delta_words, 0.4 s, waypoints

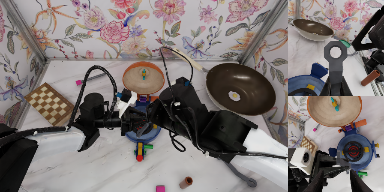R 41 460 270, -41 66 63, 81 58 -9, 45. L 15 533 283, 99 12 10, 13 -35 -93, 16. Camera 696, 1 81 58, 100 -1 0

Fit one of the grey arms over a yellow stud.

R left 17 down 37 away 26 tipnear 1 cw 1 tipright 1 open 1 L right 0 close 16
